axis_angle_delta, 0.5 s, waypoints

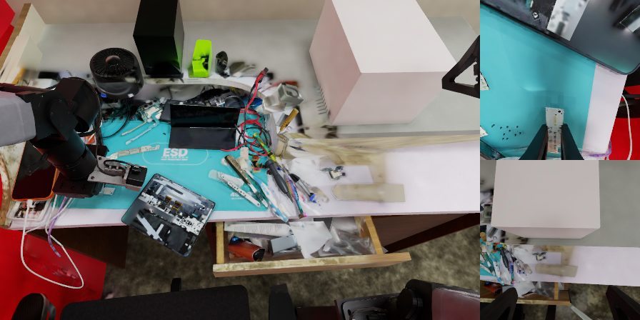R 277 -358 315, 52 -1 -86, -1 -100 0, 92. L 293 247 24, -4 3 -100, -99 15 4, 14. Camera 48 1 556, 48 -9 -87, -10 -99 5

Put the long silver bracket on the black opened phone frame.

right position: 0.0 0.0 0.0
left position: 0.3 -0.3 1.8; rotation: -0.60 -0.75 0.28 1.9; gripper: 0.0
